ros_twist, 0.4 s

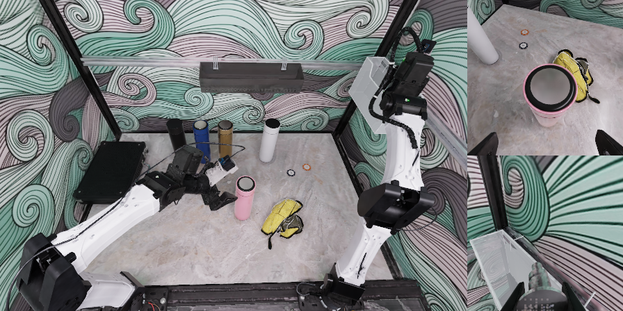R 523 -543 473, 74 -66 -11, -66 -75 3, 36. L 275 17 228, 28 -75 -60, -93 -36 0, 91. Camera -94 21 828, 64 -3 -77, -2 -100 2

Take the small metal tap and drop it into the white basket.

right_twist: {linear: {x: -0.001, y: 0.003, z: 0.012}, angular: {x: -0.03, y: -0.04, z: 0.00}}
right_gripper: {position: 0.000}
left_twist: {linear: {x: 0.001, y: 0.000, z: 0.000}, angular: {x: 0.00, y: 0.00, z: 0.00}}
left_gripper: {position: 0.092}
